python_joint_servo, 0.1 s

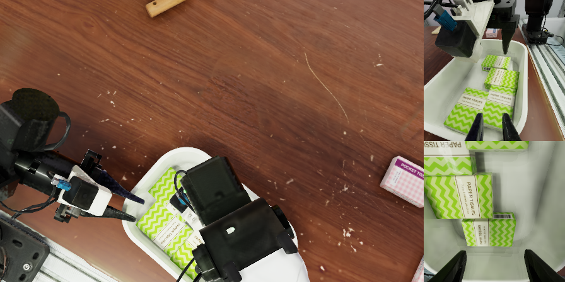R joints 56 103 74 -66 2 -21, 169 -53 73, -3 -10 -99, 98 -21 -1, 65. L joints -12 64 6 11 66 49, 147 118 78, 8 -95 -31, -100 -7 -6, 20. Camera 161 -7 774, 18 10 -98, 49 -87 0
right.servo_j([0.984, 1.805, 1.296, -1.143, 0.034, -0.375])
right.gripper.move(0.065)
left.servo_j([-0.205, 1.120, 0.104, 0.186, 1.152, 0.861])
left.gripper.move(0.020)

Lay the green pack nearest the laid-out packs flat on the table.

right.servo_j([0.998, 1.749, 1.350, -1.231, 0.049, -0.350])
right.gripper.move(0.088)
left.servo_j([-0.206, 1.128, 0.096, 0.148, 1.098, 0.872])
